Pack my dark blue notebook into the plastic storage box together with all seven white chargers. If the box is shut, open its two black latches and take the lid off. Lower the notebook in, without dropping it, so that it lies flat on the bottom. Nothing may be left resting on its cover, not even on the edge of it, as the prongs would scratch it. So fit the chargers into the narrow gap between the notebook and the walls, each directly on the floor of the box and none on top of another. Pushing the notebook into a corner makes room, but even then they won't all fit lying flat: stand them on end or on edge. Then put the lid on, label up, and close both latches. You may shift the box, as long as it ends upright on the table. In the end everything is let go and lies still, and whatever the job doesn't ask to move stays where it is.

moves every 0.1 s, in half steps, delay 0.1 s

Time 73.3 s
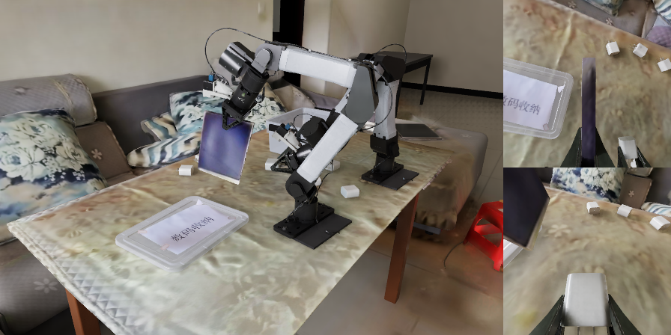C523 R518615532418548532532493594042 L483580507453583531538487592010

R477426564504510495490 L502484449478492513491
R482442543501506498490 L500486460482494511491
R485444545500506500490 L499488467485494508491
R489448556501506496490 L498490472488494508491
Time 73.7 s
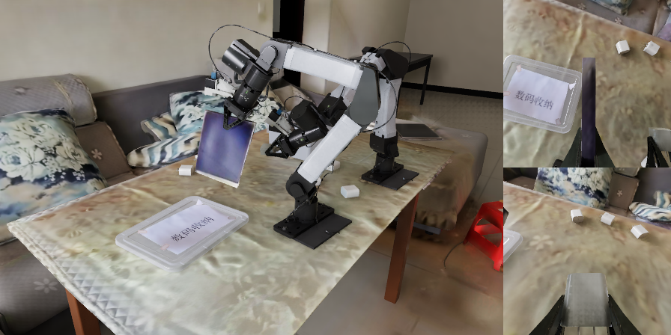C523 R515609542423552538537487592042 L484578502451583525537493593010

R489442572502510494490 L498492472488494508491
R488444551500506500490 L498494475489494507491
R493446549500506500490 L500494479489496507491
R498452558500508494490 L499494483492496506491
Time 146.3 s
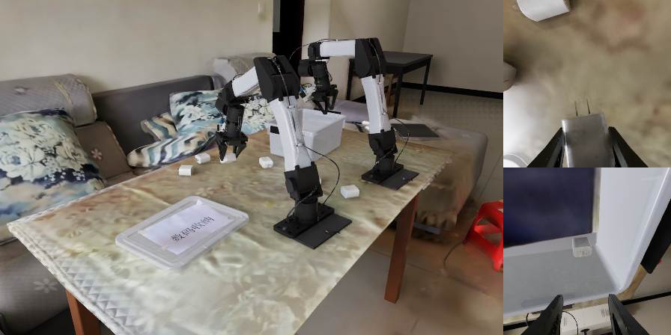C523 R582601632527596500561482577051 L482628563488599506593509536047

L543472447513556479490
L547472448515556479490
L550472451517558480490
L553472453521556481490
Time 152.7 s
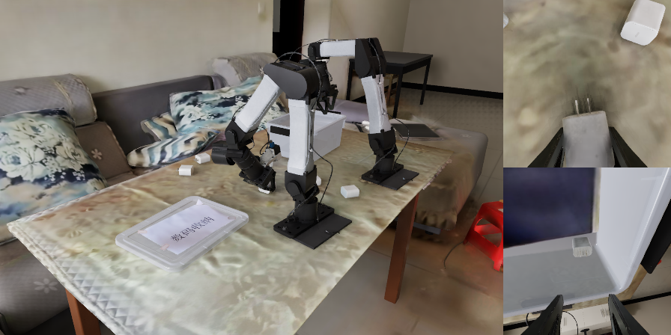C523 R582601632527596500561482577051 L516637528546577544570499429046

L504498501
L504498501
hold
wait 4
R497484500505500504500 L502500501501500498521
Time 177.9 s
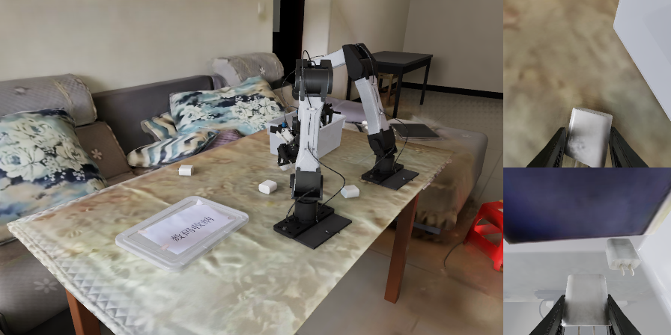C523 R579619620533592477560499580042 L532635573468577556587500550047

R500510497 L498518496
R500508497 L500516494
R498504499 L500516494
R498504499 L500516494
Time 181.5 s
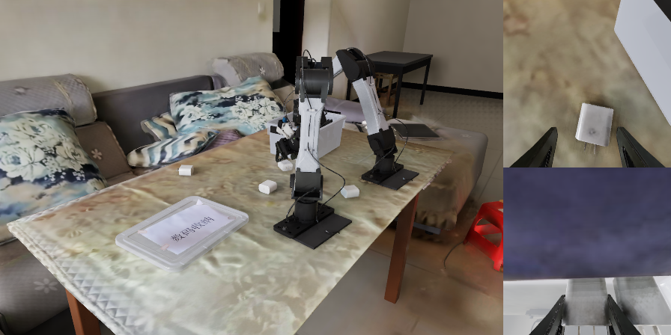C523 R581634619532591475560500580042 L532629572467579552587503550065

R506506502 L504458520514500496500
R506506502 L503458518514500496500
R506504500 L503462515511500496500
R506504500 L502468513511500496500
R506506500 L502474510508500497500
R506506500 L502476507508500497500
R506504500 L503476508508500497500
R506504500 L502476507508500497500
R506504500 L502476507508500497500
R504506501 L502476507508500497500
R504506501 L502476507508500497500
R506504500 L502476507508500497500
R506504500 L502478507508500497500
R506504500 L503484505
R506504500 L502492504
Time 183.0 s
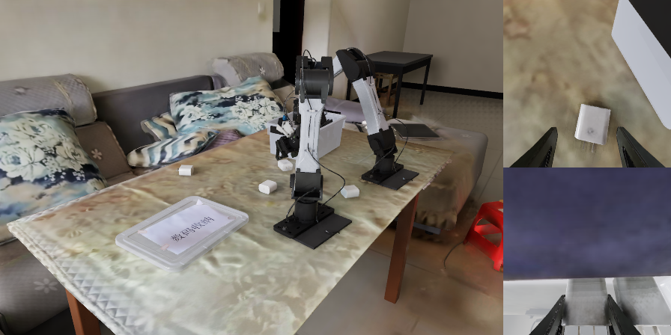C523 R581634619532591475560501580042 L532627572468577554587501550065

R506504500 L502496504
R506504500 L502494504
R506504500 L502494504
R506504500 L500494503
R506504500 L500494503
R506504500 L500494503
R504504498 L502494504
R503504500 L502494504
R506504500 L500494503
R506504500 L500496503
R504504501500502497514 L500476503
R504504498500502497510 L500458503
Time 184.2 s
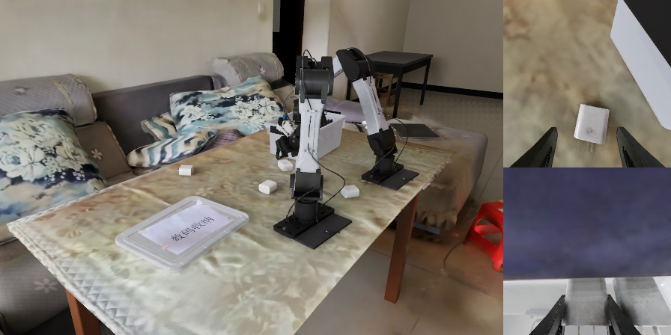C523 R581635619532591475560501580045 L532627572468578554587501550065

R503502500500502497506 L499428507
R495494506 L499404517506498500500
R492490509506500502500 L499394520507498498500
R490484512507500504500 L477406527505490497506
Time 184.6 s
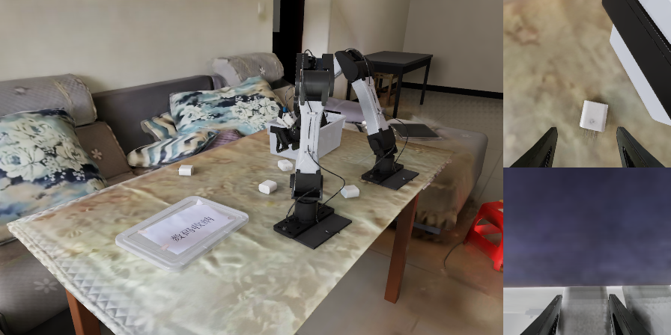C523 R582637618533590473561502579052 L532616571468579552587503550065

R487476515507500504500 L454420532501484496506
R484474518509500505500 L444438531500480494500
R482464518509500505500 L437460533497478495500
R479456522510500506500 L431480528492476494500
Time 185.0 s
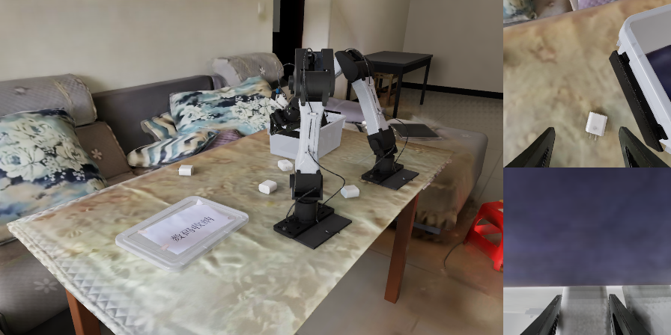C523 R583636618534590472561502579052 L524603575465579550582500558071

R478450523510500506500 L423486529491474492500
R479456522510500506500 L442490524495480493500
R479452522512500508500 L442492522495480493500
R477444520513500509500 L433496517492478491500
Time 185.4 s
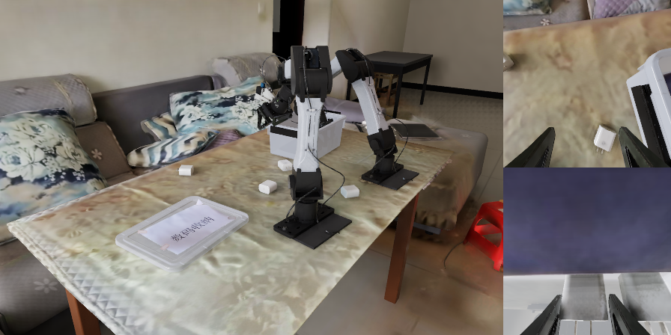C523 R582633619534590472561502579052 L514600578461582542574500568071

R475436520515500510500 L416496518492474491500
R475442520517500511500 L437500515495480493500
R472430521521500515500 L438502511495482493500
R469414518524500518500 L431502507494480492500
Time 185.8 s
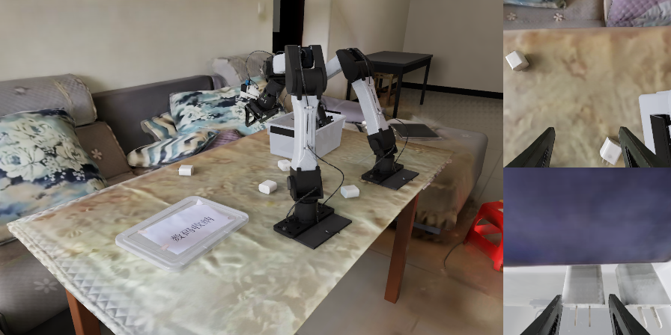C523 R581630620534590472561502579052 L502598579460585534565500576071

R463396519527500521500 L414502505495474490500
R466410518526500519500 L435506505495480493500
R463412513526500519500 L438508502495480490500
R462410507526500519500 L432510497493478489500
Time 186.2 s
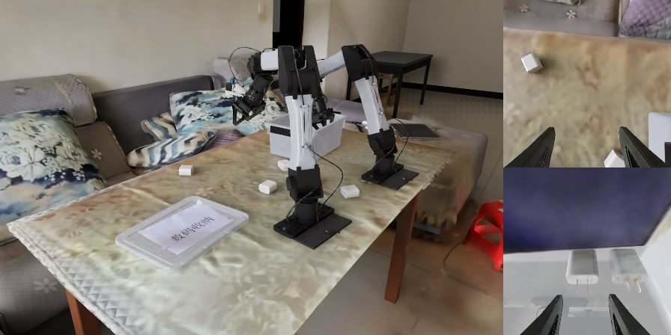C523 R580622622530593477561500580052 L491596579459587527555500583071

R459398507527500523500 L413510494495474490500
R464408509526502522500 L433514495495480493500
R466406505526502522500 L437516491497482492500
R466404503526502522500 L434516485495480490500
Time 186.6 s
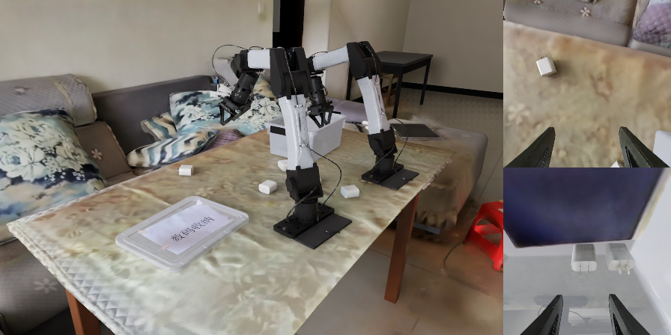C523 R577614623526595484560497580052 L479596577459589521544500590071

R463392500527502523500 L419516481495476488500
R467404501526502522500 L435518487497480492500
R470402498529504525500 L438524484497480492500
R474398494530504526500 L436524477495480490500
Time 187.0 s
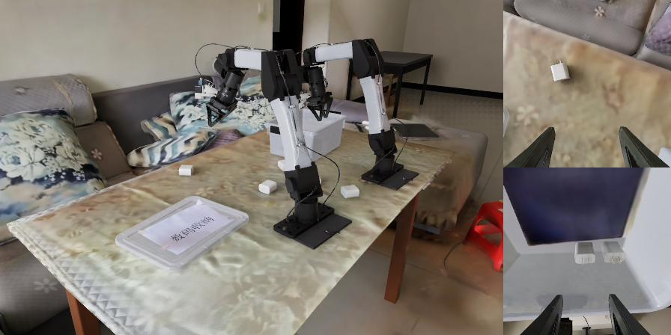C523 R575605623520598491560494580052 L468596573461591514533500594071

R474384494536504528500 L424526472496476489500
R477396493532502524500 L437526475497480492500
R475398489535504524500 L444538473497480492500
R472400487536504523500 L445548472496482489500
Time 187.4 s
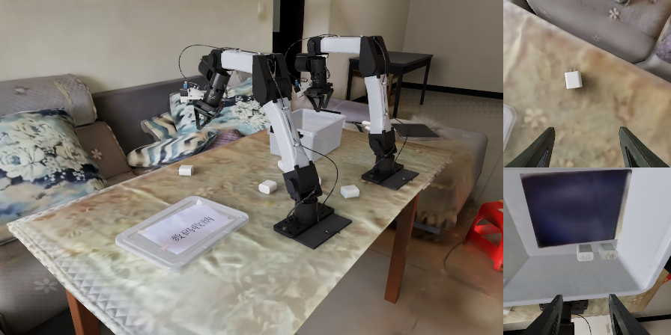C523 R572596623512599502561491579052 L457598567462592509522499598071

R470394485540506524500 L444554470495480488500
R466390484545510525500 L454576471493484489500
R463396479545512525500 L472592481495490490500
R460404479545514525500 L489604488495494490500
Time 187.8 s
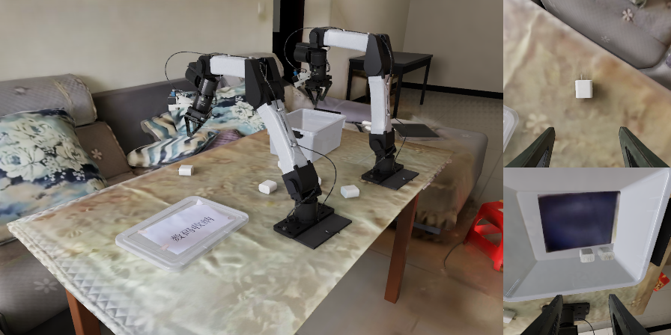C523 R567587620506599516562484577052 L449605564464593506513499599071

R451414471546518523521 L503602487493496489500
R442420463547522522521 L502592488494498492500
R443426462544522519510 L500576487494498495500
R447436460544524519500 L499564489494498495500
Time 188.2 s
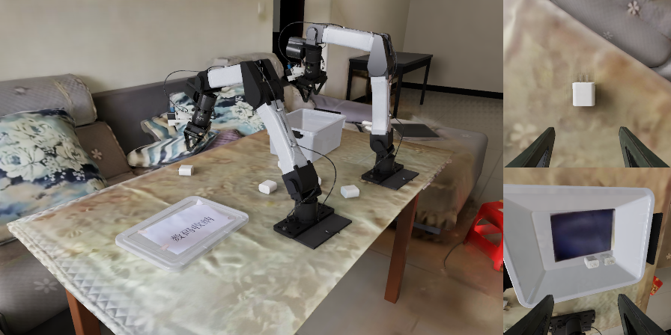C523 R557582613504595531564473572072 L449617563466594505513499599071

R448448459544524516500 L496556489494498495500
R445462450541524514500 L495554490494498495500
R461466469534522513500 L496552489492498494500
R466474466534520516500 L495556488492498494500
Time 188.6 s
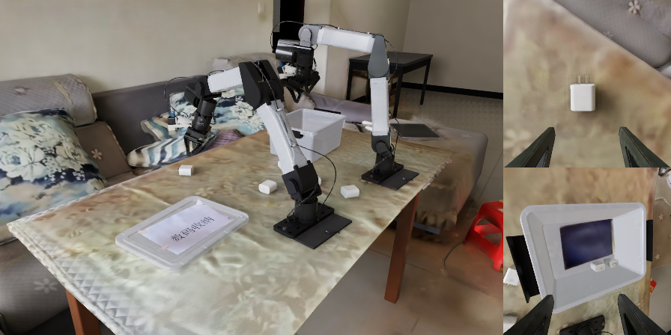C523 R548582604506589546567463564072 L449620563465594506513499599071

R468478457538518517500 L493560489492498494500
R465488439540514515500 L493562486491498492500
R480492459529512512500 L496558486491500492500
R481494460532512524500 L498554487492500494500
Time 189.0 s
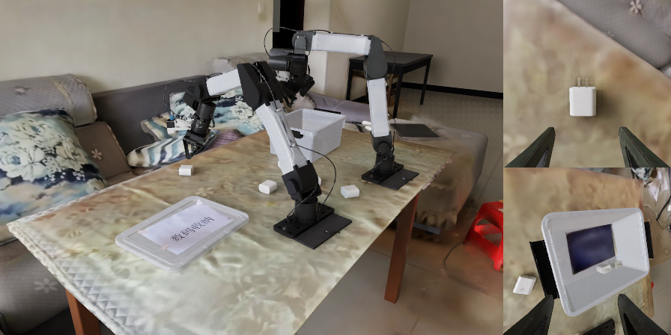C523 R542584595505582557570456557072 L448623563465594505512499599071

R482490450535510535500 L496552489492500494500
R485482456531506534500 L499548489492500494500
R489476454529506546500 L499546489492500494500
R488478453530506557500 L500542487492500494500
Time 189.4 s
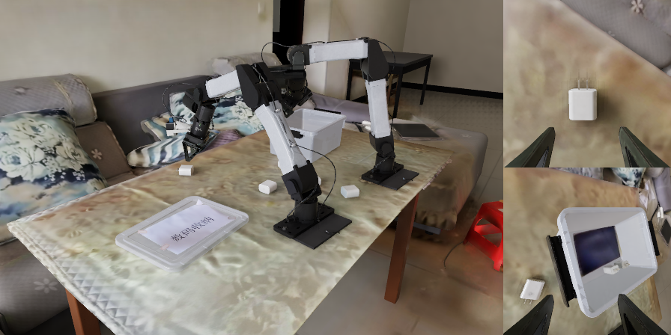C523 R539590588500574567573454550072 L447624564465594505512499599071

R491488440528502563500 L500542487492500494500
R492492435525500566500 L500542487492500494500
R500478463518504552500 L500542487492500494500
R501482464516504553500 L500542487492500494500
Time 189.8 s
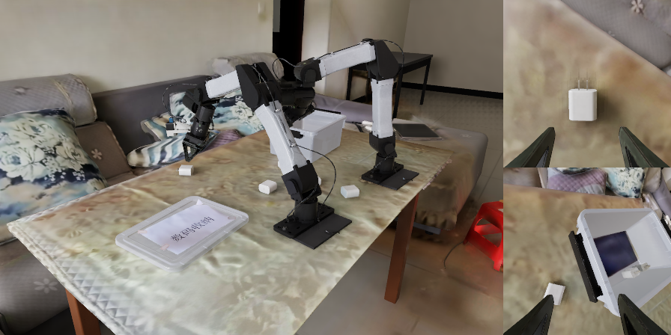C523 R537597577483565574580464549072 L447625564465594505512499599071

R498492459513502559500 L500542487492500494500
R501490459511500552500 L502534488492500494500
R501498464509500547500 L502520494495502496500
R499506467508500549500 L500504500
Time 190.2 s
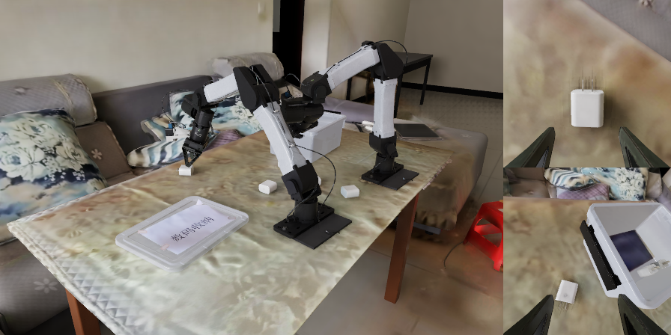C523 R537604571472557577585477548072 L447630562468595502511501599071

R501520462507498548500
R501500472504498538500
R498508477505500534500
R495524478504500532500
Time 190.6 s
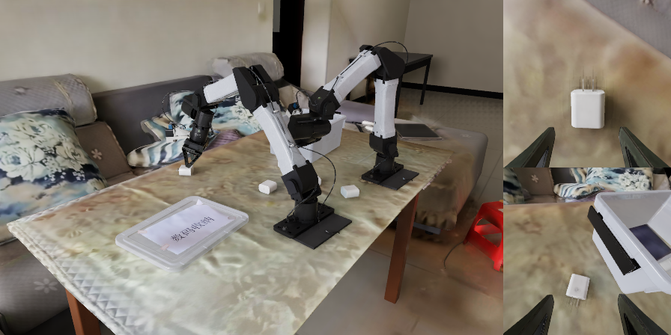C523 R538612567462551577586489549072 L447630562468595502512502599071

R498540475504498529500
R500520482505498522500
R498512487504498520500
R491508489503500521500
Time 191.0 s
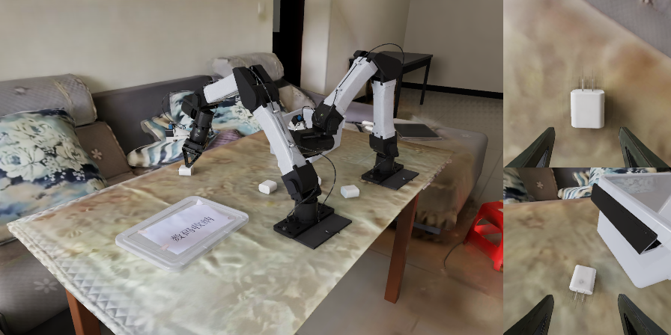C523 R538621565458548577586495550072 L447630562468595502512502599071

R493514489504500517500
R493502489504500514500
R490494494501498514500
R485490495503498515500
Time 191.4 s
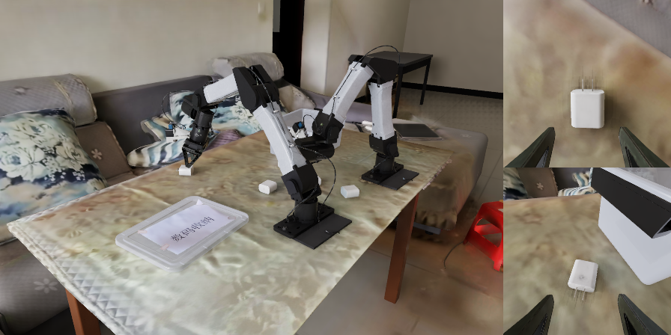C523 R538627565457546577587497550072 L447630562468595502512502599071

R487492500504498511500
R489488501505498507500
R489486504505498507500
R488488505505500507500
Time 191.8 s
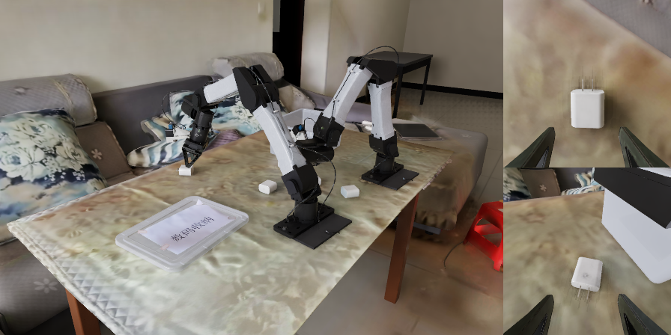C523 R537629565455546577586499551072 L447630562468595502512502599071

R488490508505500507500
R488490505505500507500
R489486504505500507500
R490482499505498507500
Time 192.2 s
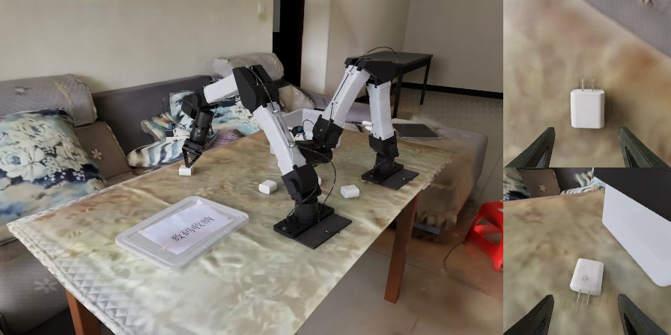C523 R537631566456546577586498551072 L447630562468595502512502599071

R491478498505498507500
R493476496505500507500
R490476497503500508500
R490476497502500510500
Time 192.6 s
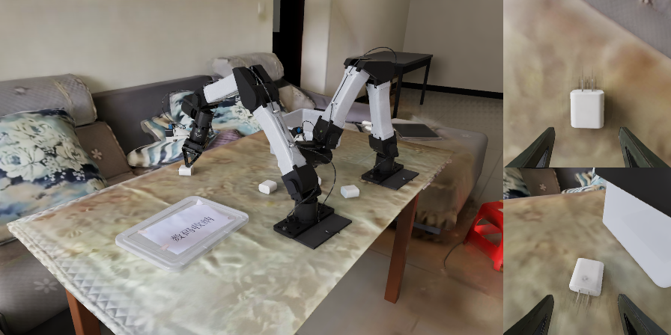C523 R537631566455546577586497551072 L447630562468595503512501599071

R490476497503500508500
R490476497503500508500
R490476497502500510500
R490476497502500510500
R490476497502500510500
R491476498503500508500
R491476498502500510500
R490478499502502510500
R489480501502502510500
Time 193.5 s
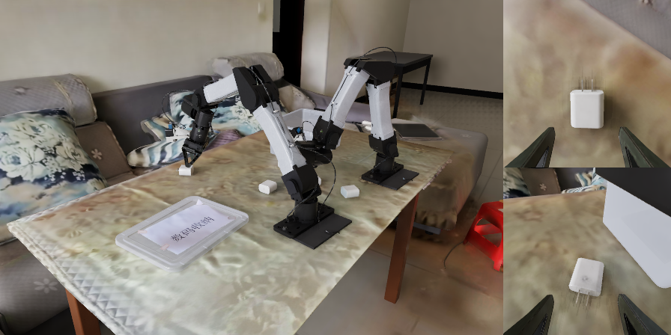C523 R537631567455546577586497551072 L447630562468595503512501599071

R487480500502500510500 L499496502
R487480497502500510500 L497490503502498501500
R491478498503500508500 L495486506505498504500
R493478496503500508500 L495486506
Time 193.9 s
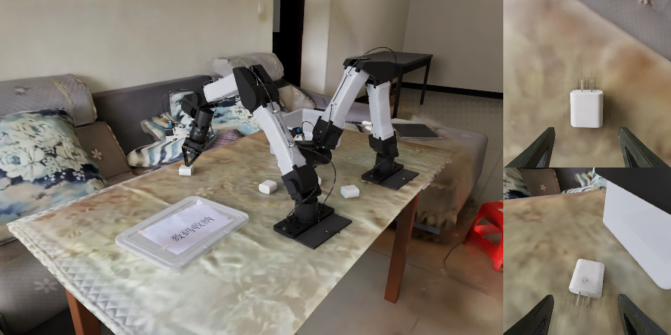C523 R536632567455546577586498551072 L447629562468595503512501599071

R493478496503500508500 L496486505
R491478495503500508500 L496488505
R490478497503500508500 L499492502
R490478497503500508500 L500494500
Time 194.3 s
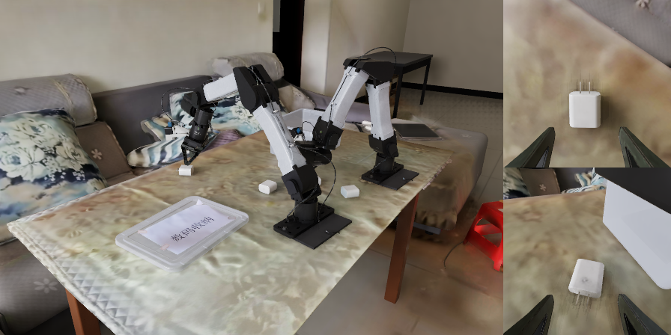C523 R536632567455546577586497551072 L446628563467594503512501599071

R490476497503500508500 L500494500
R490476497502500510500 L500494500
R490476497502500510500 L500494500
R491476495502500510500 L500494500
R491476495503500508500 L500494500
R491476495502500510500 L500494500
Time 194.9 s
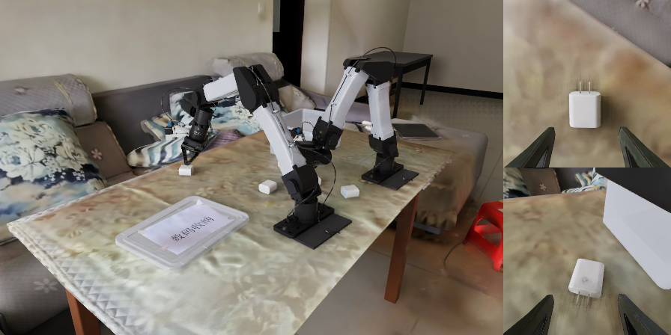C523 R536632567455546577586497551072 L446628563467594503512501599071

R490476497502500510500 L500494500
R491476495502500510500 L500494500
R491476495503500508500 L500494500
R487466494502502513500 L500494500
R485456493503502515500 L500494500
R482456493504502517500 L500496500
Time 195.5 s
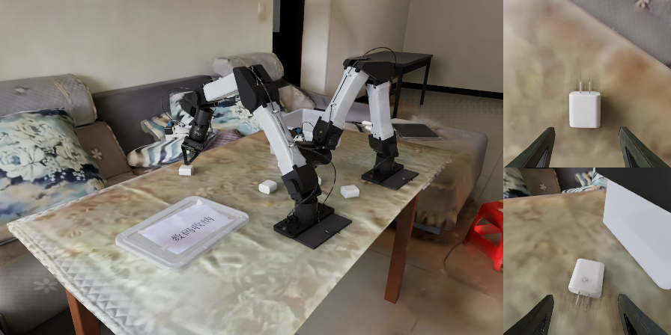C523 R537632567456546577586497551072 L446628563467594503511500599071

R481456492503502518500 L500496500
R481464492500502516500 L500496500
R485470493500500513500 L500496500
R485476493498500512500 L500496500
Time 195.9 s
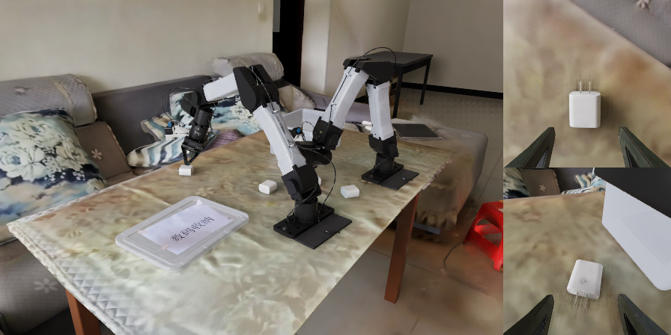C523 R537632567456545578586496551072 L446628563467594504511500599071

R488478492499500510500 L500496500
R488478492499500510500 L500496500
R488478492499500510500 L500496500
R488478492499500510500 L500496500
R488478492499500510500 L500496500
R488478492499500510500
R490478494499500510500
R488480495499500510500
R490480497501502508500
R490480497499502507500
R490480497499502507500
R488480495499502510500
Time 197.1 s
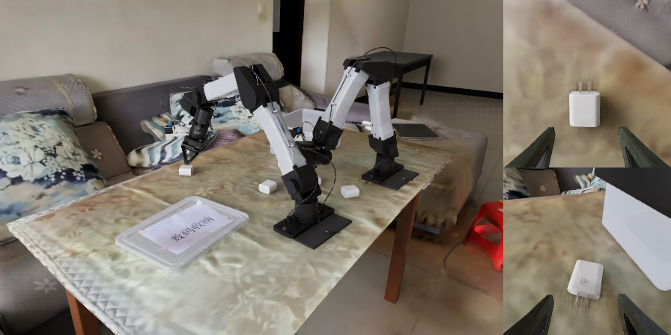C523 R537632567455545578586496551072 L446627563467594504511500599071

R488480495499500510500
R488480495499502510500
R490480497499502507500
R490480497499502507500
R488480495499502510500
R488480495499500510500
R488480495499500510500
R490480497499500507500
R490480497499502507500
R490480497498502509500
R490480497498500509500
R488480495498500509500
R490480497499500507500
R491480495498500509500
R491480495498500509500
R491480495498500509500
R490480497499500507500
R490480497499500507500
R490482497499500507500
R491482495499500507500
R490482497499500507500
R490482497499502507500
R487474497498502512500
R482468493498502514500
R484468494498502514500
R485470495498502512500
R490480497498500509500
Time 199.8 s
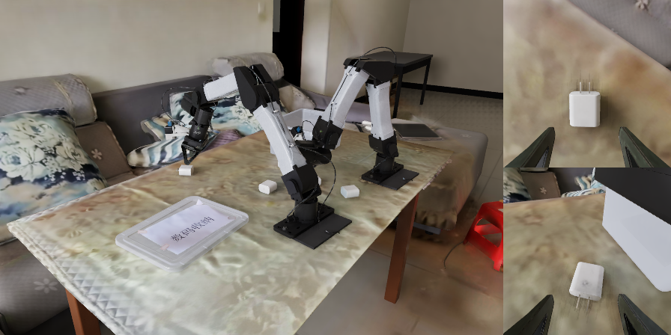C523 R536630567455544578586498551072 L446627563467594504511500599071

R493486496498500506500
R496492499500500503500
R497492497
R497492497
R496492499
R496492499
R496492499
R496490499
R496490499
R497492497
R497492497
R496492499
R496492499
R496492499
R496492499
R490490499498508506500 L497506497
R483490499498514506500 L495510496
R479500503497526510500 L491520495
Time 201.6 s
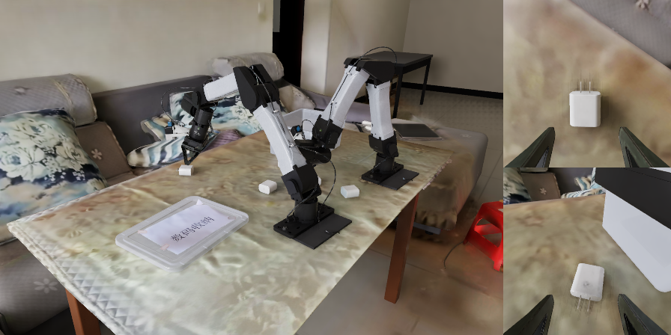C523 R535628567456544579587498549072 L447628563467594504511500599071

R482518508498536509500 L487528494
R487532518497534510500 L484536494
R484532518494526519500 L484542494
R493528518497516513500 L488544495
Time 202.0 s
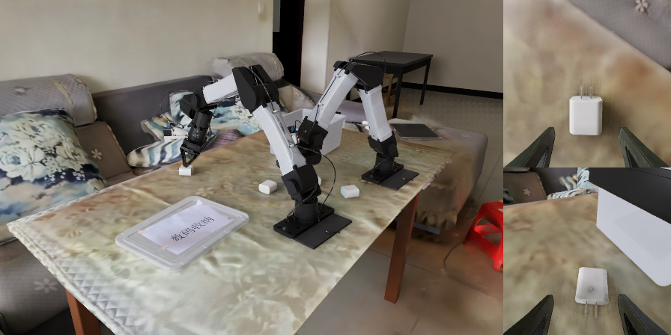C523 R533631569468544584593499536072 L444629563464593506510498599071

R499526517499508504500 L494550495494504495500
R501526514 L497554495495504493500
R505526515503502497500 L497556495494504492500
R512526513505502491500 L498554493492504491500
